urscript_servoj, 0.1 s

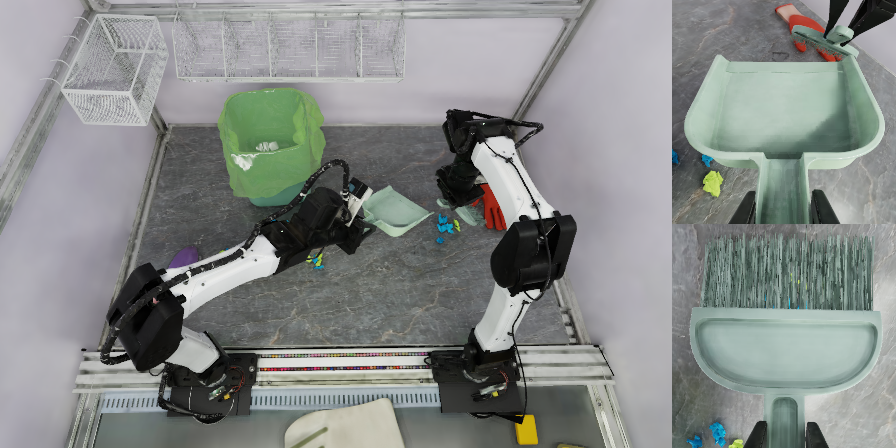R joints 8 109 104 -84 4 72, 357 -266 157, 2 -6 -100, -91 -42 1, 22. L joints -49 86 59 -7 9 -12, 277 -49 188, 41 -72 -56, -73 -63 27, 26. Camera -124 31 935, 48 -2 -88, -2 -100 1
servoj([0.1446, 1.9047, 1.8077, -1.4705, 0.0725, 1.2567]) # right
rq_move(194) # right
servoj([-0.8541, 1.4928, 1.0342, -0.1240, 0.1553, -0.2022]) # left
rq_move(182) # left

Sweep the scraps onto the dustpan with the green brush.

rq_move(255) # right
servoj([-0.8802, 1.6017, 0.9952, 0.0323, 0.1676, -0.0277]) # left
rq_move(255) # left
